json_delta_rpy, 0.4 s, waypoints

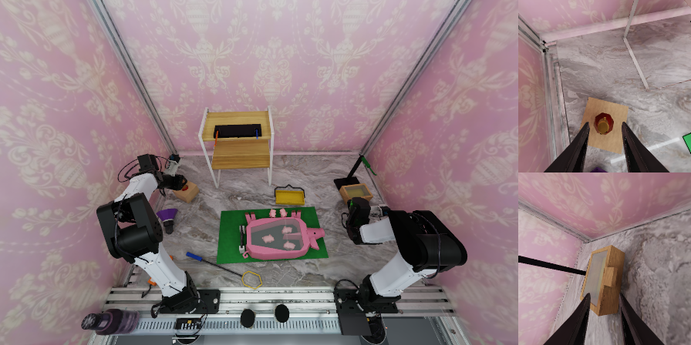R 366 -400 66, 74 -55 -39, -60 -28 -75, 40. L 456 434 118, 60 -17 -78, -26 -96 1, 44. Camera -51 64 797, 63 0 -77, 0 -100 0

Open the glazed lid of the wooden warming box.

{"right": {"position": {"x": 15.0, "y": -15.0, "z": -5.0}, "rotation": {"roll": -0.4, "pitch": -0.2, "yaw": 0.4}}, "left": {"position": {"x": 2.0, "y": 2.0, "z": -16.0}, "rotation": {"roll": 0.0, "pitch": 0.1, "yaw": -0.3}, "grip": 0.46}}
